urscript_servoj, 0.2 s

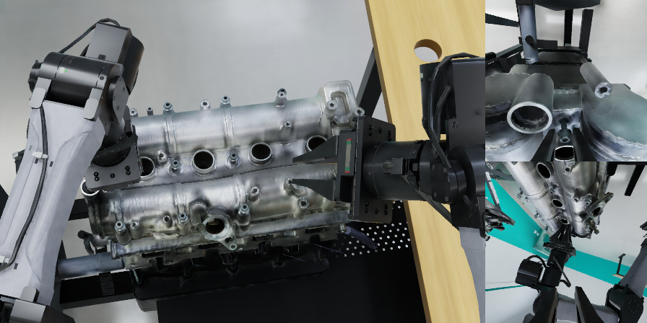R joints 6 85 109 -82 -44 103, 289 -78 364, 28 74 -61, -93 7 -35, 19. L joints -13 111 116 -90 -1 -114, 367 153 205, 9 1 -100, 98 20 9, 19. Camera 0 2 987, 44 -2 -90, -1 -100 1
servoj([0.1060, 1.4908, 1.8943, -1.4353, -0.7694, 1.8041]) # right
rq_move(201) # right
servoj([-0.2191, 1.9313, 2.0297, -1.5769, -0.0123, -1.9971]) # left
rq_move(203) # left

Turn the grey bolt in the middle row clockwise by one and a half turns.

rq_move(199) # right
servoj([-0.2136, 1.9216, 2.0322, -1.5813, -0.0165, -2.0274]) # left
rq_move(201) # left
